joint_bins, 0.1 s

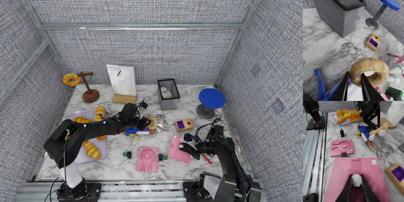R joints -15 60 30 -54 -58 -87, 180 -205 117, 27 80 -54, 96 -29 4, 20. L joints -39 103 59 4 14 -9, 346 -29 101, 42 -66 -63, -67 -69 28, 25. Camera -128 -44 878, 63 -1 -78, -1 -100 0

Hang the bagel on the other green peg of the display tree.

145 120 123 141 132 147 0 128 129 126 136 126 122 0
